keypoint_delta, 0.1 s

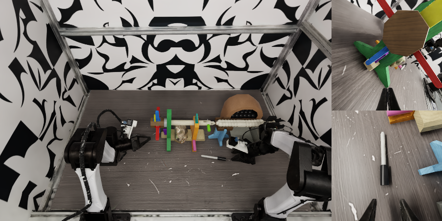R 320 831 399, -58 80 13, 23 1 97, 32. L -90 807 477, 92 15 36, 35 -72 -60, 0. Camera 882, 0 78 63, 100 0 0

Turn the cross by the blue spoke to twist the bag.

R512519494465468497462467508 L500500500500500500500500500
